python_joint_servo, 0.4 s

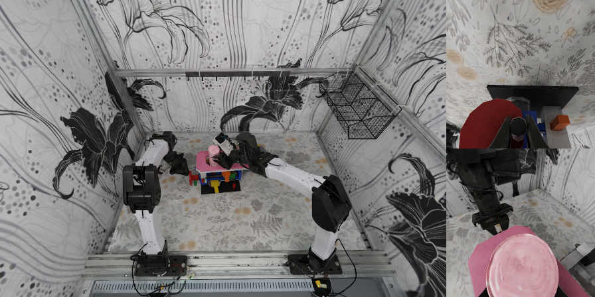R joints 39 107 84 -5 -23 -6, 383 90 236, 39 82 -42, 89 -46 -7, 40. L joints 0 116 95 -70 24 -94, 383 242 100, -1 -38 -92, 100 6 -3, 14. Camera -129 58 895, 64 0 -77, -1 -100 -1
right.servo_j([0.679, 1.866, 1.474, -0.087, -0.400, -0.113])
right.gripper.move(0.040)
left.servo_j([-0.002, 2.027, 1.652, -1.225, 0.422, -1.638])
left.gripper.move(0.014)

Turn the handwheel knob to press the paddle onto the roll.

right.gripper.move(0.000)
left.servo_j([-0.003, 1.971, 1.640, -1.319, 0.449, -1.628])
left.gripper.move(0.000)
